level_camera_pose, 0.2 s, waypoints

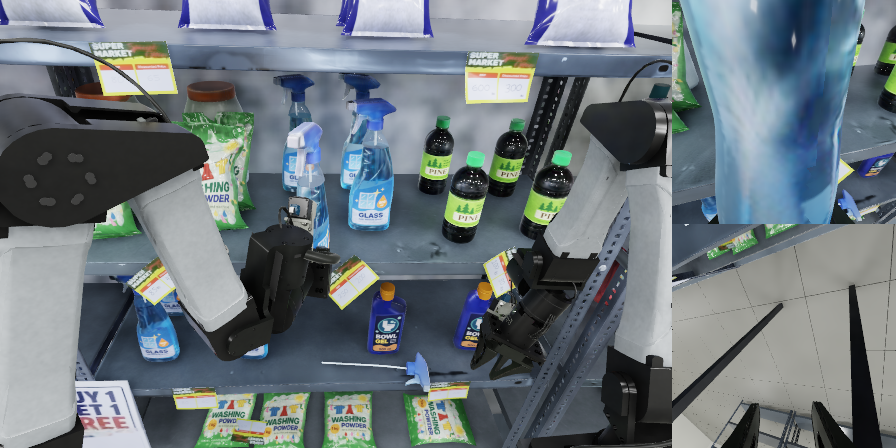R 286 599 461, -39 92 -7, 90 36 -24, 37. L -31 398 530, 19 21 96, 98 -1 -20, 42. Camera 873, 2 55 84, 100 -3 0
R571650365461592493590536476037 L492600383519521596598499480042

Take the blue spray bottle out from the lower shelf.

R572655363484599502598516506036 L484594388520520596598501479002
